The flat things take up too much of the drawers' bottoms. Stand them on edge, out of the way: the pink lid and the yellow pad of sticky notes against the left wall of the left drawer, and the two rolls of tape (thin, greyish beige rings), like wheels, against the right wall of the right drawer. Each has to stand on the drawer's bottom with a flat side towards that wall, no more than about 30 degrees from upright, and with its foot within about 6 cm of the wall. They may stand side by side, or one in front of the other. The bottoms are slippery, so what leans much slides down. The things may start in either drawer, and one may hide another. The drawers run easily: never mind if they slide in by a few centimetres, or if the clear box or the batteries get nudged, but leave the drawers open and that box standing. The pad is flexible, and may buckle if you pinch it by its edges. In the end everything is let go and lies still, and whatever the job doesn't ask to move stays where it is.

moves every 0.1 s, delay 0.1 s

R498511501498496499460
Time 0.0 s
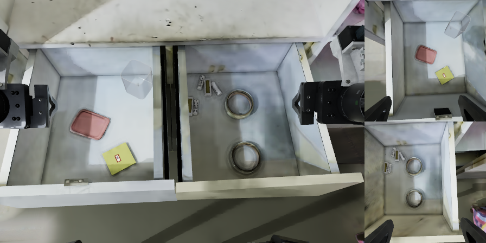C565 R568602312497587549600502503092 L433603309500589546600499502092

R496523503496492498460
R493534505494487497467
R491535508495484496487
R490534510497481496493
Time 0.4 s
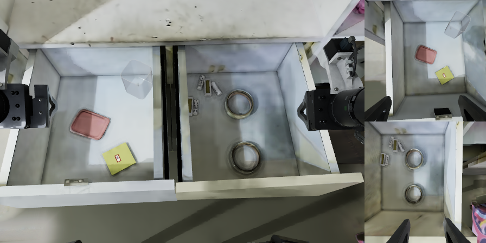C565 R567611311495591541600501508044 L433603309500589546600499502092

R490535512497481496500
R490537512497480497500
R488537513497480497500
R488537512498480498500
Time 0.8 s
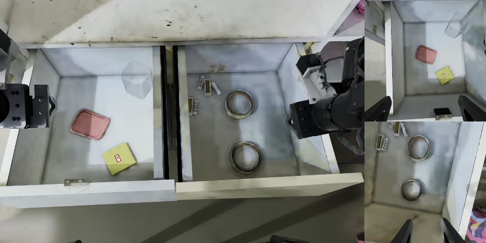C565 R565624312493594532597499524040 L433603309500589546600499502092

R487537512498480498500
R487538511498481498500
R487538511498481499500
R488538510499483499500
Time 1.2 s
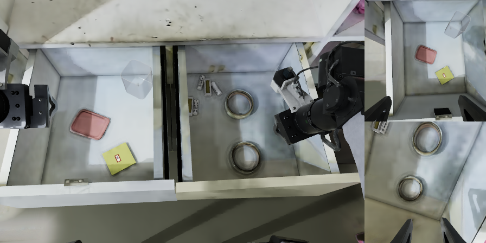C565 R563637313491597525592498540040 L433603309500589546600499502092

R489538509499484499500
R489539508499485499500
R490540507500486499500
R492527506501490500500
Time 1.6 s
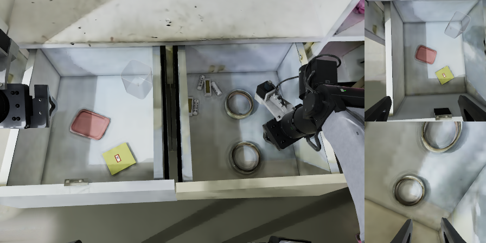C565 R561650314490598519585499552040 L433603309500589546600499502092

R494524506501492500500
R494521507502493500500
R494525504501494501500
R494519502500495501500
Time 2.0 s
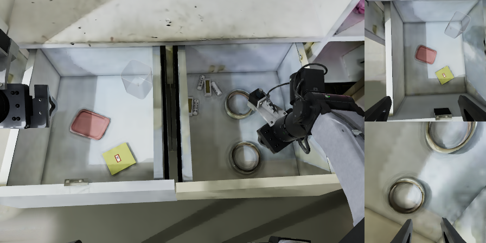C565 R560658315489598518582498557040 L433603309500589546600499502092

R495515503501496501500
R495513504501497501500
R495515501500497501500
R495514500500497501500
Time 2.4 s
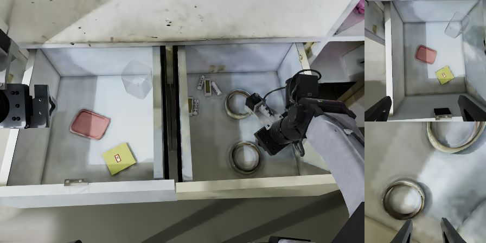C565 R560663315490598518581498558040 L433603309500589546600499502092

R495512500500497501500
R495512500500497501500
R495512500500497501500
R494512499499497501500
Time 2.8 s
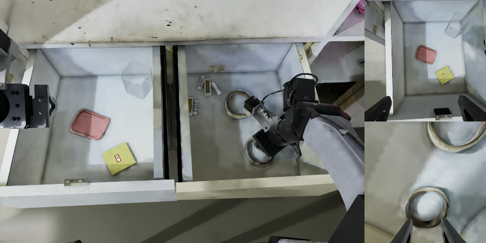C565 R560666316490598518581498559040 L433603309500589546600499502092

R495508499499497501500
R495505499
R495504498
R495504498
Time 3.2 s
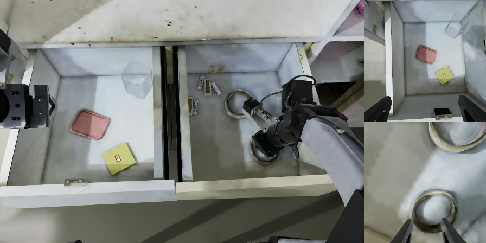C565 R560667316490598518581498559040 L433603309500589546600499502092

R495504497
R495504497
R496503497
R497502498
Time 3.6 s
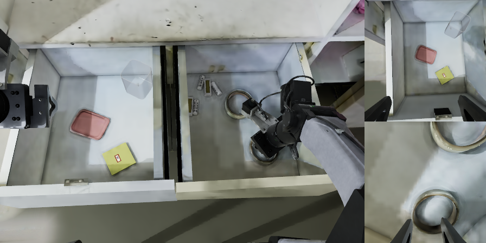C565 R559668316489598518580498560040 L433603309500589546600499502092

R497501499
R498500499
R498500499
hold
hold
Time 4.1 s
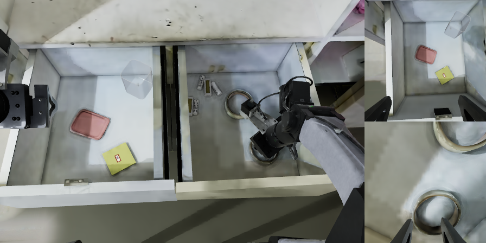C565 R559668315489598517579498561040 L433603309500589546600499502092

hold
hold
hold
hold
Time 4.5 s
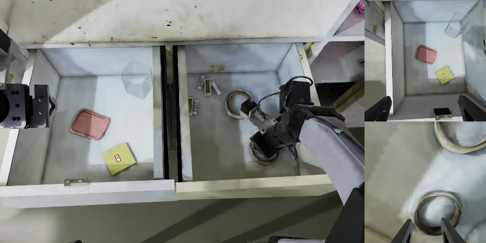C565 R558668315488598517579499561040 L433603309500589546600499502092

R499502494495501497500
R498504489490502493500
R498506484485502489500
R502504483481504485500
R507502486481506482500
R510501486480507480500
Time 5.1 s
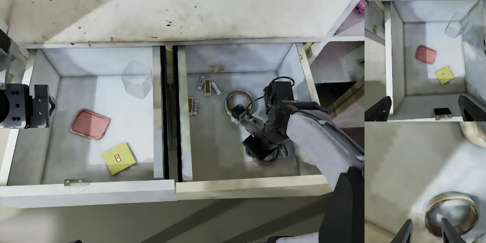C565 R555672312494600504578502563040 L433603309500589546600499502092

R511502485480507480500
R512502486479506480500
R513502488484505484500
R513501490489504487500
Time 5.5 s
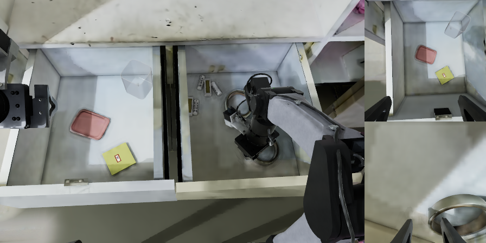C565 R554676310507599486580503561040 L433603309500589546600499502092

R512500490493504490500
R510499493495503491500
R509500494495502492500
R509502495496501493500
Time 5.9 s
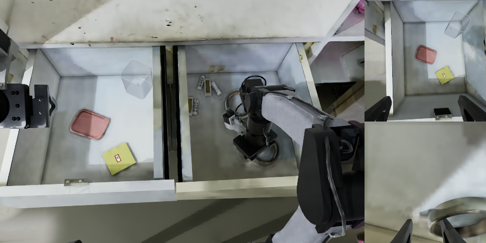C565 R555678309511597481581502559040 L433603309500589546600499502092

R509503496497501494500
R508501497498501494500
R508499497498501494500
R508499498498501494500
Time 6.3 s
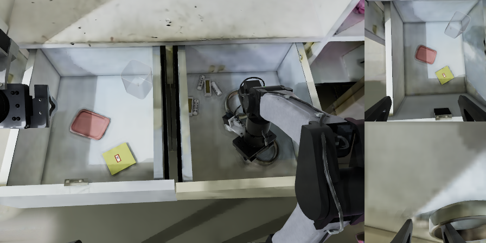C565 R555679308512597479581502558040 L433603309500589546600499502092

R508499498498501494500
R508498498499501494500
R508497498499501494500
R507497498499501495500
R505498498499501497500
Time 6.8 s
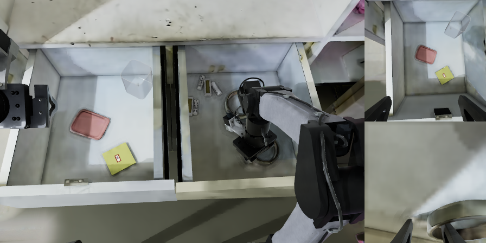C565 R556680308515597479581500558040 L433603309500589546600499502092

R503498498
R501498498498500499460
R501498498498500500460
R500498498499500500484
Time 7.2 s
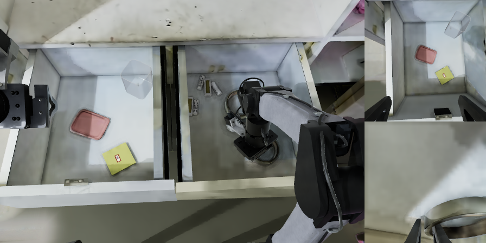C565 R557679308517596478582498557013 L433603309500589546600499502092

R499499499499500501492
R499499500500500501492
R499499500500500501492
hold
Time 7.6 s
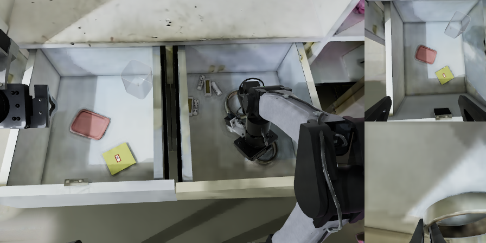C565 R557679308517596477582499557009 L433603309500589546600499502092

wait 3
R500491501
R500482501
R501470502501500499492
R501461502502501499492
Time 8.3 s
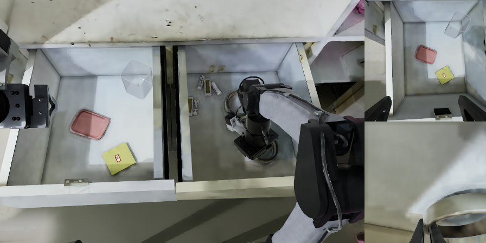C565 R557677308517596477582499557009 L433603309500589546600499502092

R502453503505505496492
R502450503508509494492
R504458504511514491492
R505467505512517488492
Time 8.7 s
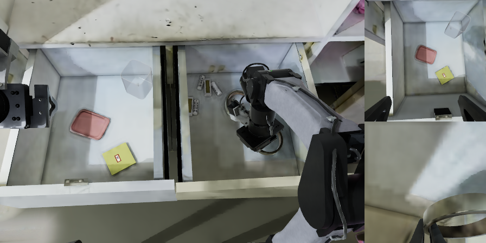C565 R557666311518596480584495553009 L433603309500589546600499502092

R507476506513520486492
R508480509515521485492
R509481511517521485492
R510482513519522484493
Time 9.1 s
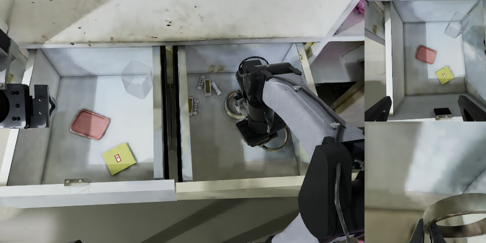C565 R558661312526595485591481538009 L433603309500589546600499502092

R510482514520522484492
R510483515522522484493
R510485516522521484492
R510487517523521484492
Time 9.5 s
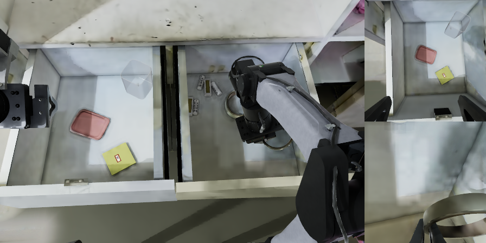C565 R559659314537592490592465517009 L433603309500589546600499502092

R510489519524521485493
R510491520524521485492
R510493521525521484493
R510496522525521484492
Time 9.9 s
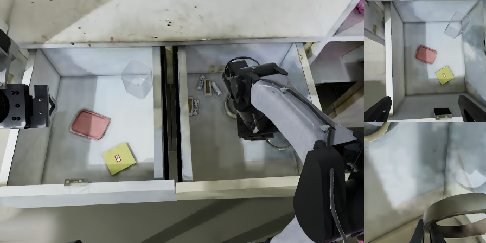C565 R561657316548587495587452494009 L433603309500589546600499502092

R510498523525521484492
R510499523525521484493
R510498523526520484493
R510497522526520484493
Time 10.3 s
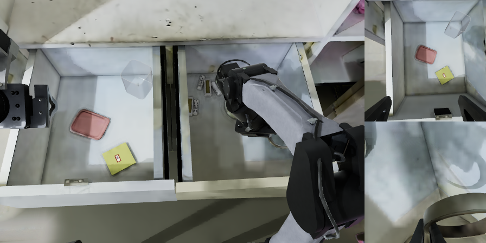C565 R563657318559581498576443469009 L433603309500589546600499502092

R510497520526519484493
R511497519526519483493
R512498516526519483493
R513498515525518483493
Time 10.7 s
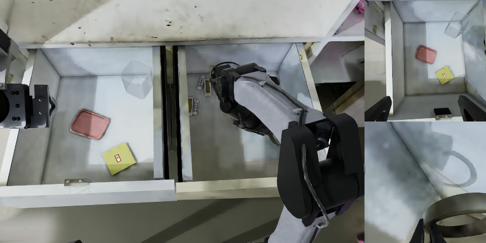C565 R565658322569573500561442445009 L433603309500589546600499502092

R514498513524518483493
R515498512523517482493
R516499510523517482493
R518501508522517482493
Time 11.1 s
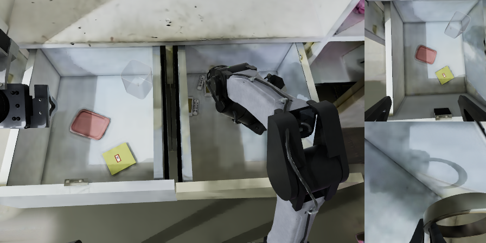C565 R567660326577564500542449425009 L433603309500589546600499502092

R521502507522516482493
R524503506522516482493
R527508504520514483493
R530510504517512485493
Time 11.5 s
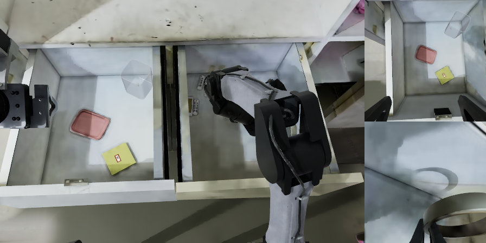C565 R570664328584554497522460411009 L433603309500589546600499502092

R528510504514509487493
R524509504511505490493
R519509505509502492493
R516509505507500493493
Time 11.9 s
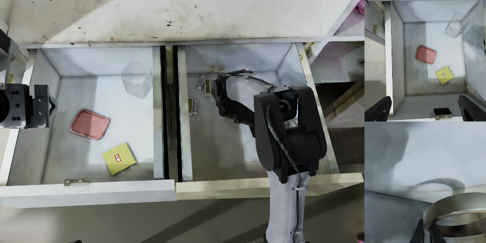C565 R577668328588547493510468406009 L433603309500589546600499502092

R515511502504499494493
R514512501503499494493
R514512500502499494493
R514511501502499494493
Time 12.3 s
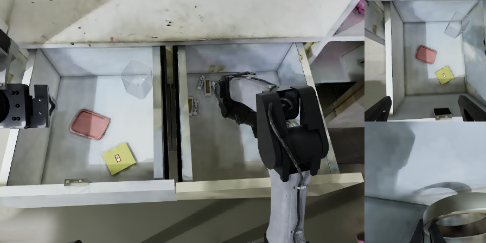C565 R579670329588546494508472404009 L433603309500589546600499502092

R514511500501499495493
R512508500501499495493
R510505500500498495493
R509504499499498495493
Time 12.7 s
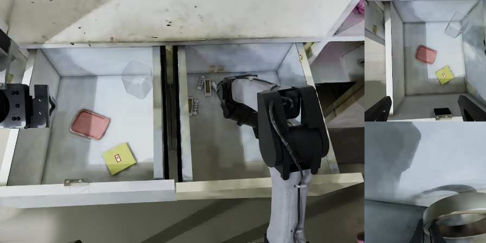C565 R580672329588546494507474404009 L433603309500589546600499502092

R508503499499498495493
R508503498499498495493
R509503498499498495493
R507503499499498495493
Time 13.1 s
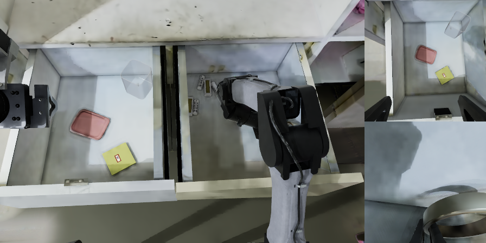C565 R581672329589545495507474404009 L433603309500589546600499502092

R505501500500499497493
R502500501
hold
hold
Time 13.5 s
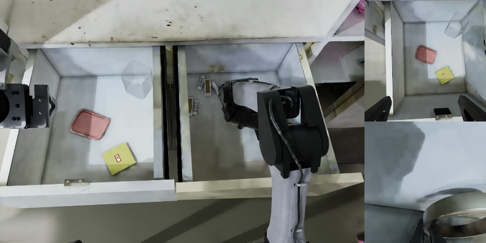C565 R583673329591542496508473404009 L433603309500589546600499502092

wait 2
R502501500
R504503500
R503504501
R502505501
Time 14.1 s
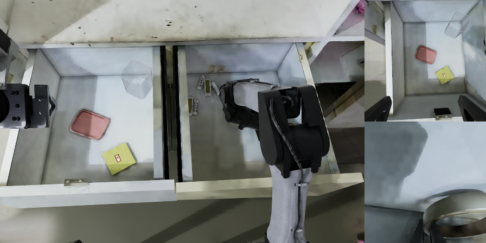C565 R583673328591542495507473404009 L433603309500589546600499502092

R500504502
R499504501
R499504501
R499504500
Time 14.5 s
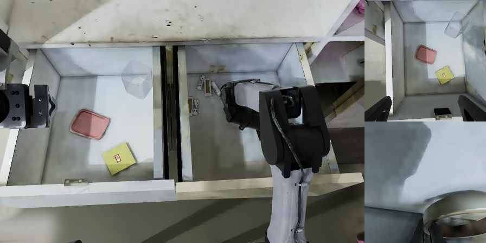C565 R584674329591542496508473404009 L433603309500589546600499502092

R499504500
R499504500
R499504500500500501535
R499504500500500501535
R499503500500500500524
hold
R497498499
